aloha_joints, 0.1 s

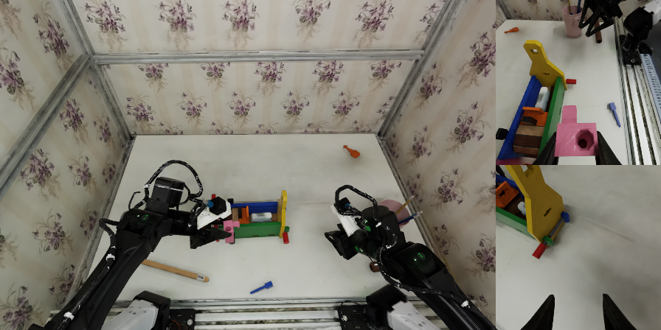R joints 23 36 33 -42 -5 -4, 198 -201 152, 62 37 -69, 50 -86 -1, 47. L joints -18 56 49 -46 50 47, 182 110 218, 13 -84 -52, -99 -14 -2, 34. Camera -149 59 875, 64 -2 -77, -2 -100 0
[-0.307, 0.986, 0.855, -0.800, 0.874, 0.828, 0.36, 0.396, 0.625, 0.574, -0.736, -0.092, -0.070, 0.49]

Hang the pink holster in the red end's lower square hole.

[-0.152, 1.102, 0.934, -1.063, 1.011, 1.172, 0.22, 0.396, 0.625, 0.574, -0.736, -0.092, -0.070, 0.50]
